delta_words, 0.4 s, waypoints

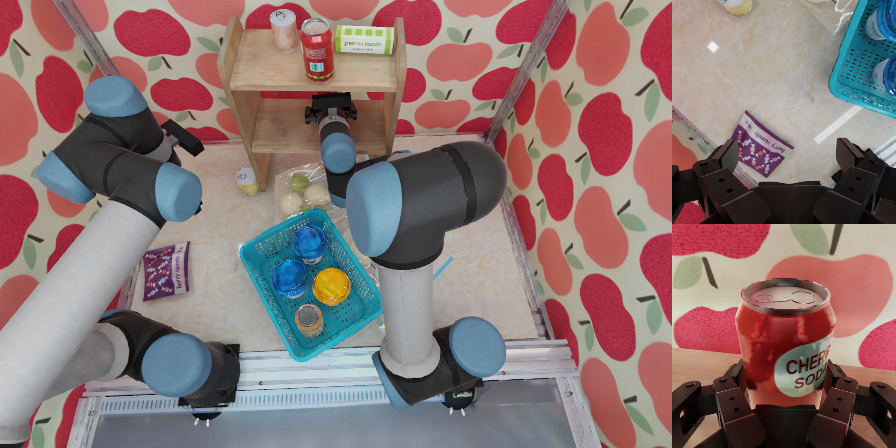R -30 713 757, -10 36 93, 99 0 11, 63. L -350 668 419, -2 100 -2, 78 1 -63, 85. Camera 967, -1 88 47, 100 1 0

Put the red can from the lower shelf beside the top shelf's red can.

R right 3 up 69 near 149 cw 2 close 11
